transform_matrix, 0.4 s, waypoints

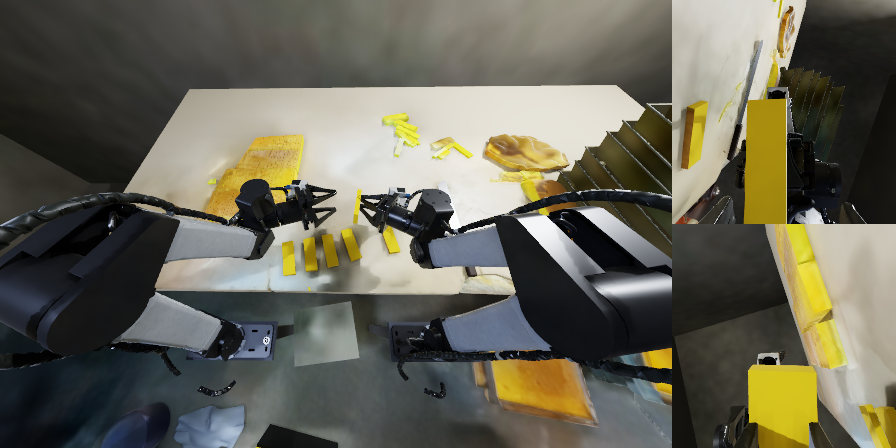R 340 -81 128, 55 82 -16, -29 0 -96, 28. L 325 2 154, 34 -93 -10, 25 -2 97, 58. Camera 45 -15 571, 46 1 -89, 0 -100 -1
right matrix: 0.785 -0.286 0.549 0.340 -0.572 0.003 0.820 -0.081 -0.236 -0.958 -0.161 0.128; gripper: 0.028
left matrix: 0.905 0.253 0.342 0.325 0.358 -0.016 -0.934 0.002 -0.231 0.967 -0.105 0.154; gripper: 0.058

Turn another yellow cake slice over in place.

right matrix: 0.882 -0.157 0.445 0.310 -0.453 -0.545 0.706 -0.101 0.131 -0.824 -0.551 0.098; gripper: 0.021
left matrix: 0.878 0.279 0.389 0.331 0.406 -0.006 -0.914 0.042 -0.253 0.960 -0.118 0.144; gripper: 0.060
